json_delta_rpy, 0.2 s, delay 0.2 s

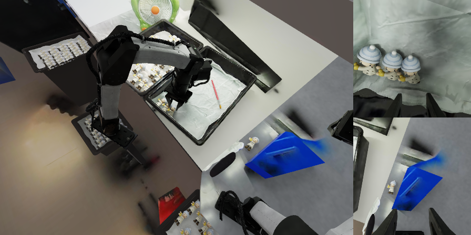R 272 -352 314, 46 1 -89, 0 -100 -1, 43. L 218 126 76, -34 6 -94, 6 -99 -8, 33. Camera -84 -76 715, 37 23 -90, 53 -85 0

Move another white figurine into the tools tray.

{"left": {"position": {"x": -4.3, "y": 2.8, "z": -2.2}, "rotation": {"roll": 0.3, "pitch": 1.0, "yaw": 0.2}, "grip": 0.34}}
